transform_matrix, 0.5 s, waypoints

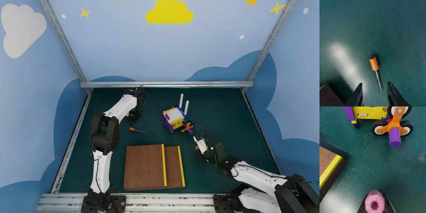R 249 -157 51, 62 35 -71, 50 -86 1, 20. L 405 207 79, 4 22 -97, 89 -44 -7, 35. Camera -126 36 892, 63 1 -78, 0 -100 -1
right matrix: 0.608 0.502 0.615 0.249 0.359 -0.865 0.351 -0.157 0.708 0.008 -0.706 0.051; gripper: 0.020
left matrix: 0.446 0.894 0.037 0.405 0.868 -0.443 0.224 0.207 0.217 -0.068 -0.974 0.079; gripper: 0.035

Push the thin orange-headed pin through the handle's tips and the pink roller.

right matrix: 0.608 0.502 0.615 0.249 0.360 -0.865 0.350 -0.157 0.708 0.009 -0.707 0.051; gripper: 0.000
left matrix: 0.219 0.974 0.063 0.406 0.939 -0.228 0.259 0.214 0.266 0.002 -0.964 0.058
